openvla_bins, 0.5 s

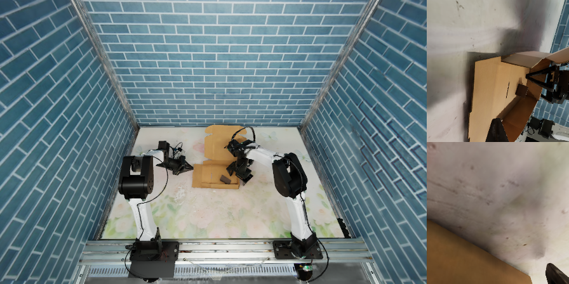R 134 204 962, -7 74 67, 73 49 -48, 85. L -122 146 971, 79 29 54, 58 -62 -52, 0. Camera 888, 1 -64 -77

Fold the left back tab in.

128 128 128 129 128 127 237 135 110 153 128 126 132 0
